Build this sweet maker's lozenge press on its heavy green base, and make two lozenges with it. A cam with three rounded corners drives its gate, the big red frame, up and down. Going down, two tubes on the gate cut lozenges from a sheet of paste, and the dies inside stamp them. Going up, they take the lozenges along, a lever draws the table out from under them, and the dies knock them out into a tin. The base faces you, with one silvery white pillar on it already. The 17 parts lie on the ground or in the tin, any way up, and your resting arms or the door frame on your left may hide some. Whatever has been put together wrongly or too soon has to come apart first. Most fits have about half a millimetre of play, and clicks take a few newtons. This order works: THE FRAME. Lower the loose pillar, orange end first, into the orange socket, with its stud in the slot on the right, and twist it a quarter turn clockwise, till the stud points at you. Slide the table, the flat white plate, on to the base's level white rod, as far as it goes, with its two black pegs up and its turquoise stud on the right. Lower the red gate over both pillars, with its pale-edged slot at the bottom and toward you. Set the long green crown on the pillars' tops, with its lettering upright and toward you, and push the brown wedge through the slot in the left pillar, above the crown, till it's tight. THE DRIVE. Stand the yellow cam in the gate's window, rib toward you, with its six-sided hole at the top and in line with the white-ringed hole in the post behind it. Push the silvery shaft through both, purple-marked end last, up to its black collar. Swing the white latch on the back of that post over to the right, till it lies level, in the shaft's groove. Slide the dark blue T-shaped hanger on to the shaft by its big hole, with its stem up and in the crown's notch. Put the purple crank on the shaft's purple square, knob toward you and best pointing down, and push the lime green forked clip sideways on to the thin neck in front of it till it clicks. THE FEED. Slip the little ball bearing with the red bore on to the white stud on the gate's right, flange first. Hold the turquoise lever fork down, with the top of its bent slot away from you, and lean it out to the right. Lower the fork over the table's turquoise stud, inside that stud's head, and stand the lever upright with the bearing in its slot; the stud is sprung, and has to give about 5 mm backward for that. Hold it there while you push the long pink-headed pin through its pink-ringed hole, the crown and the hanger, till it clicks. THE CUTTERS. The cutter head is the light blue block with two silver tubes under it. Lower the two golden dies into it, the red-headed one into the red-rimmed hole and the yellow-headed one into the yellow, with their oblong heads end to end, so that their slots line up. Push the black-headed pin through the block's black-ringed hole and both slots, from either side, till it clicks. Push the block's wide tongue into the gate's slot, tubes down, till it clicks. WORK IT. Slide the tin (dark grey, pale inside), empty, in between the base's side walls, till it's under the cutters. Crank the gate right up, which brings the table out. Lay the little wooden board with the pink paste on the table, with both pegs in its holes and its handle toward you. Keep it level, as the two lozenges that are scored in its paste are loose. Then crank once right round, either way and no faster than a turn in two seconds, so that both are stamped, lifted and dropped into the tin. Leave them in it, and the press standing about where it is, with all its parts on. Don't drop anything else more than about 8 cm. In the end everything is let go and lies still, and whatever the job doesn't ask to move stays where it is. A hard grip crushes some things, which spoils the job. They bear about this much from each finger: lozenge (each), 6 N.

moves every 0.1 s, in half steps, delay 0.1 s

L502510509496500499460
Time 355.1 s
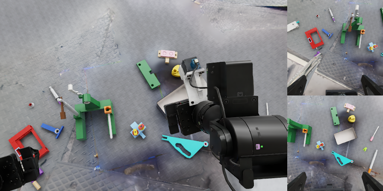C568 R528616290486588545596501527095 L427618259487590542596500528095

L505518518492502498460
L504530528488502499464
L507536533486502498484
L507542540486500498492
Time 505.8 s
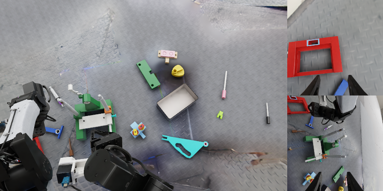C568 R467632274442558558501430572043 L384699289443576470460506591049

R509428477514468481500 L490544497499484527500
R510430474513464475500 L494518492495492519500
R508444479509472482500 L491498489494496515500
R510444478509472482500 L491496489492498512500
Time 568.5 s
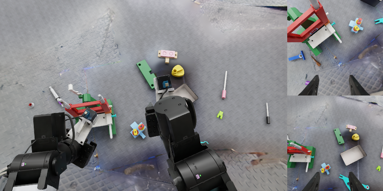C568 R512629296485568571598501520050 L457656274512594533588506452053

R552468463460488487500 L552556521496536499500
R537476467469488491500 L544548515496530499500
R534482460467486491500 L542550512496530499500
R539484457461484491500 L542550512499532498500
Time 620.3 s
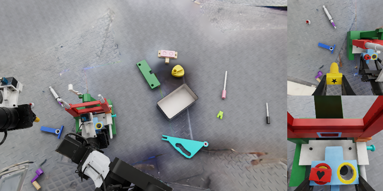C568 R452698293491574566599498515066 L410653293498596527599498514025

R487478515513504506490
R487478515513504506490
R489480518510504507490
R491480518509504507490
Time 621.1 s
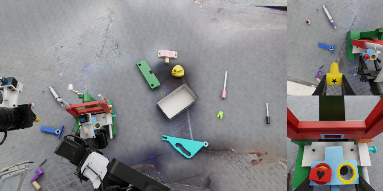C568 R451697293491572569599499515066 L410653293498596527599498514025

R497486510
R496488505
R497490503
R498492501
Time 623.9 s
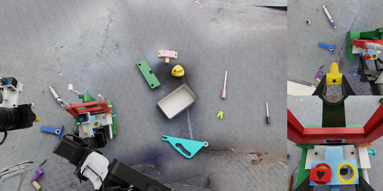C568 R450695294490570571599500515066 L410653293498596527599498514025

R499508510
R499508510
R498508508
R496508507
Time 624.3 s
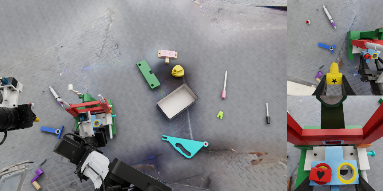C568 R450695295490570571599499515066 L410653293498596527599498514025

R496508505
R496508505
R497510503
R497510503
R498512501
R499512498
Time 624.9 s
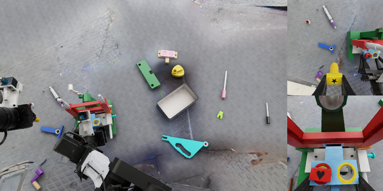C568 R450695296490569571599500514066 L410653293498596527599498514025

R501514496
R503508497
R501504498
hold
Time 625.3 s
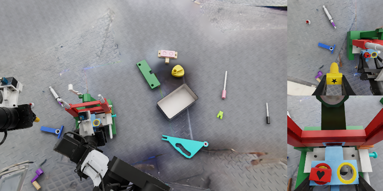C568 R450696296490570571599500514066 L410653293498596527599498514025

R502502499
R503502497
hold
hold
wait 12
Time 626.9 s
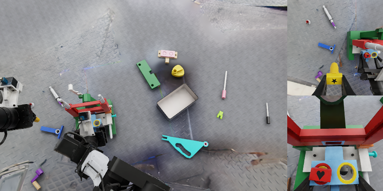C568 R450697295490570570599500515066 L410653293498596527599498514025

hold
R500498500498500499490
R498498499
hold
R496498499
R496496501
R496496501
R493494502
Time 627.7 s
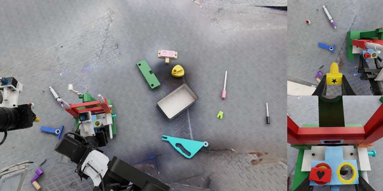C568 R451697295491571570599499515066 L410653293498596527599498514025

R493494502
R495496503
R498498501
hold
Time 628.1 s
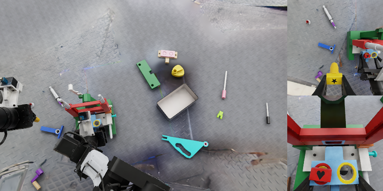C568 R450696295490571570599499515066 L410653293498596527599498514025

hold
R497498503
R498498506
R496496507
R497498510
R500500508
R503502505
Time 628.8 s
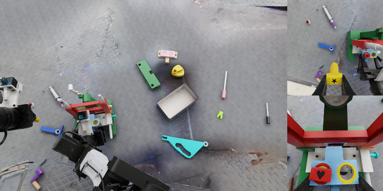C568 R449696296489571570599500515066 L410653293498596527599498514025

R505506504
R505506504
R505506504
R505506504
R504506501
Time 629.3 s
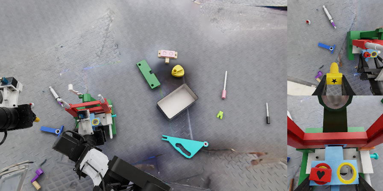C568 R449695296489571570599501514066 L410653293498596527599498514025

R502506499
R501506498
R501504498
hold
hold
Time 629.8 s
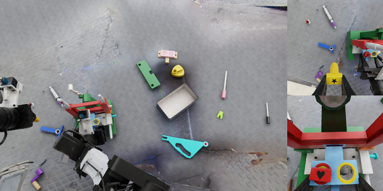C568 R449696296490571570599500514066 L410653293498596527599498514025

R500500500
hold
R499500502
R499500504
R499500504
R498500506
R499498510
R499496512
R498496514501502502490
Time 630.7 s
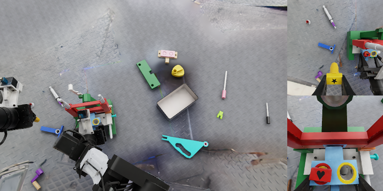C568 R449696297490571570599499515066 L410653293498596527599498514025

R498496514
R497496510
R498496508
R496496505
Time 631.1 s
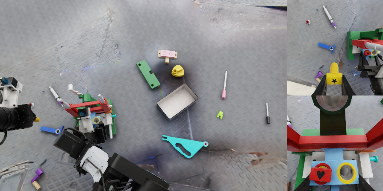C568 R449696298490571570599500514066 L410653293498596527599498514025

R496496505
R496496505
R496496505
R497496503
R497496503
R497496503
R497496503
R497496503
R498496501
R498496501
R499496502
R498496501
R499496502
R499496502
R499496502
R498496506
R499494510
R498492514
R498492516
R497494518
R498496520
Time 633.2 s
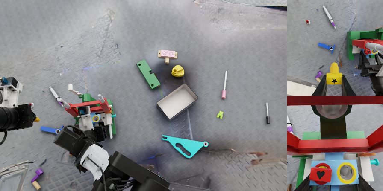C568 R449696300490571570599500514066 L410653293498596527599498514025

R499496518499502502490
R497494518
R498492516
R499490516504502501490
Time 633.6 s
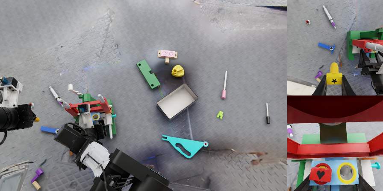C568 R449696301489572569599501514066 L410653293498596527599498514025

R499490518
R498488520
R499488518505504504490
R500490515503504503490
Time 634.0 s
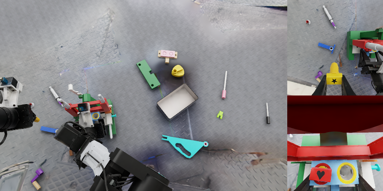C568 R449696302489572569599501515066 L410653293498596527599498514025

R498490514503504503490
R500490515503504503490
R500490515505504504490
R498490514505504504490
R498490514505504504490
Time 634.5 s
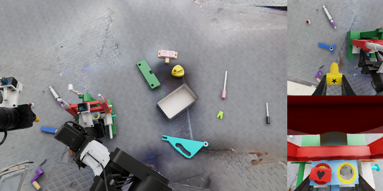C568 R449696302490572569599500515066 L410653293498596527599498514025

R498490514505502504490
R499490512505502504490
R499490512505502504490
R499490512505502504490
R499490512505502504490
R499490512505502504490
R500492508503502503524
R498496506501502502524
R499496504502502501521
R507518477492496491500
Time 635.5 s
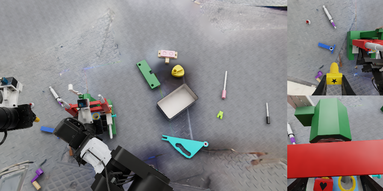C568 R447692306488568572599504512089 L410653293498596527599498514025

R510524474492496491500
R513528470490496491500
R513528470490496491500
R513528470490496491500
R513528470490496491500
R513528470490496491500
R514526473490496491500
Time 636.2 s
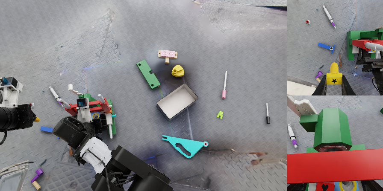C568 R447692307488567573599505512089 L410653293498596527599498514025

R517526478491496489500
R514522481490496491500
R508514486493496494500
R498504493
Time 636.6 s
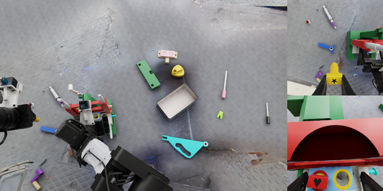C568 R450695305491570571599501512089 L410653293498596527599498514025

R492498498
R489494501
R491494502
R493494502
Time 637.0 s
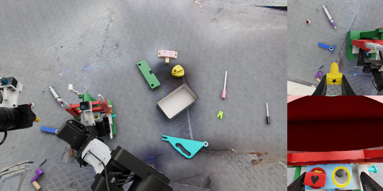C568 R450696304491571569599500513089 L410653293498596527599498514025

R493494502
R493494502
R495492503
R495494503
R495494503
R496494501
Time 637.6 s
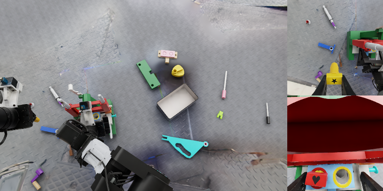C568 R450696304490571569599501513089 L410653293498596527599498514025

R498496501
R498496501
R498496501
R498496501
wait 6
R501484484499500498500
R504474466
R506462450497498497500
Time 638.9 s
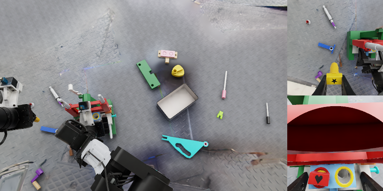C568 R449695303489571569599501514089 L410653293498596527599498514025

R512458443
R530454444492498498500
R544456446485496496500
R550450448480494496500
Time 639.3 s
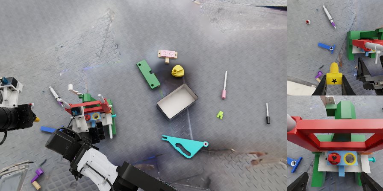C568 R446684295484571569598504519089 L410653293498596527599498514025

R539472459482494497500
R549482458478494496500
R565492456473492492500
R578484452471490494500
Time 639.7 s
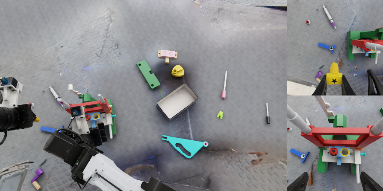C568 R450673290479574564597508523089 L410653293498596527599498514025

R560486465476492495500
R571494477476494495500 L524510490500498500490
R583510480473494492500 L550520479500496500490
R602510479469494491500 L569526470500492500490
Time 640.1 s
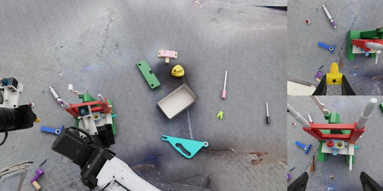C568 R457666286475578557596513525089 L411655292499597526599497515025

R576510480475496493500 L552508484503494503490
R573514485477496493500 L547504509507496506490
R579526491475498493500 L549514526509496507490
R597530494473500494500 L563530526505498505490
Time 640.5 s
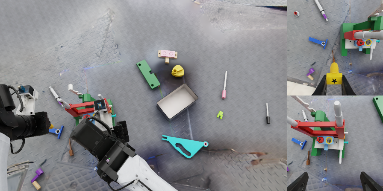C568 R469663287474582550596516524089 L421658289499597525599497515025

R576524495478500496500 L550522521
R568524494480498498500 L546514528505498504490
R571530499480500498500 L546514536507496504490
R586534506478502498500 L559524540505498504490
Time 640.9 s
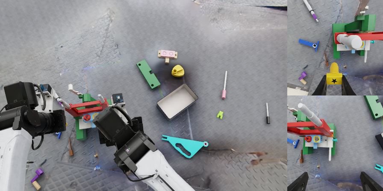C568 R480663290475586545597518519089 L430663292499597525599497513025

R568530501482502497500 L550524529
R560530501484500499500 L548528528
R563532504485502502500 L548536530
R580534510482504503500 L557544533498494501490
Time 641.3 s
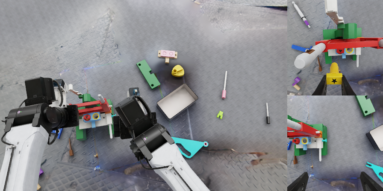C568 R491664294477588542597519514089 L439664297499596528599498511025

R562528503485504502500 L545536525
R556528501487500502500 L541528524
R557530504489500503500 L535524524502492501490
R574534511486504504500 L540526526500490500490
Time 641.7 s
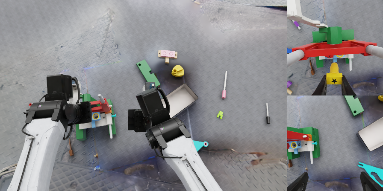C568 R502665298478589541598520508089 L448667301500596528599497511025

R559534504487504502500 L533524522500492500490
R551538502487502502500 L518528516499494502490
R557540506488502505500 L502528515501494502490
R570542512488506505500 L495536511501494502490
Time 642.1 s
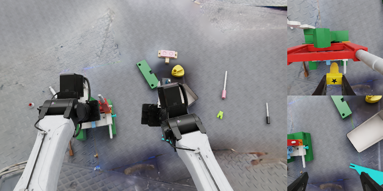C568 R513666302480589541598521502089 L453670302500596528599496512025

R556536508490504505500 L496538507
R550534508492502506500 L498544501
R555530510494502507500 L497546503
R570532516494504507500 L497548503
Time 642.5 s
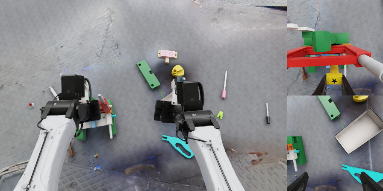C568 R524669304481590540597522496089 L453673304500596529599496513025

R555528512496504505500 L496542501
R550524514498502506500 L498532501
R556520516500502506500 L498522501
R570524518500504506500 L498520501
